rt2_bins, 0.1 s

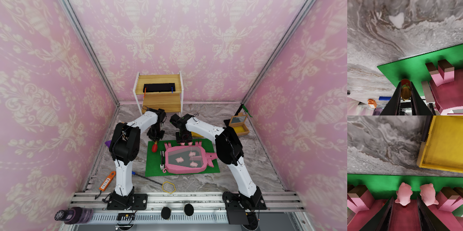R 331 -2 40, 0 -2 -100, 9 -100 2, 49. L 333 181 55, -16 5 -99, -27 -96 -1, 18. Camera -51 64 797, 63 0 -77, 0 -100 0

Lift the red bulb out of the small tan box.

0 128 128 126 128 128 128 124 129 128 125 128 128 128 214
